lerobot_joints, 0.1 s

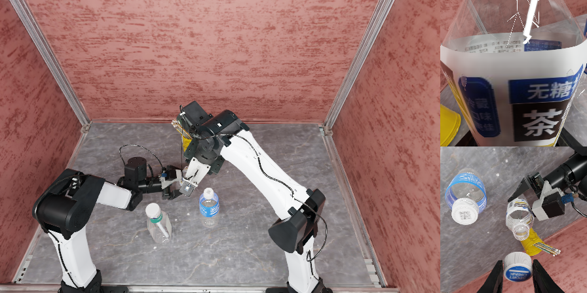R joints 44 113 129 -85 1 -113, 308 -4 277, 28 24 -93, 33 88 33, 30. L joints -15 111 43 45 54 38, 363 55 98, 28 -93 -25, -93 -20 -31, 60. Camera -121 -62 886, 63 0 -77, 1 -100 1
{"right_j1.pos": 43.8, "right_j2.pos": 112.9, "right_j3.pos": 129.4, "right_j4.pos": -84.8, "right_j5.pos": 0.5, "right_j6.pos": -113.3, "right_grip.pos": 32, "left_j1.pos": -15.3, "left_j2.pos": 111.4, "left_j3.pos": 42.6, "left_j4.pos": 44.6, "left_j5.pos": 54.2, "left_j6.pos": 38.0, "left_grip.pos": 66}

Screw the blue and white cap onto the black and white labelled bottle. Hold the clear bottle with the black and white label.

{"right_j1.pos": 44.5, "right_j2.pos": 113.8, "right_j3.pos": 130.4, "right_j4.pos": -84.8, "right_j5.pos": 1.3, "right_j6.pos": -115.1, "right_grip.pos": 27, "left_j1.pos": -15.2, "left_j2.pos": 110.3, "left_j3.pos": 42.0, "left_j4.pos": 45.6, "left_j5.pos": 54.6, "left_j6.pos": 38.4, "left_grip.pos": 21}
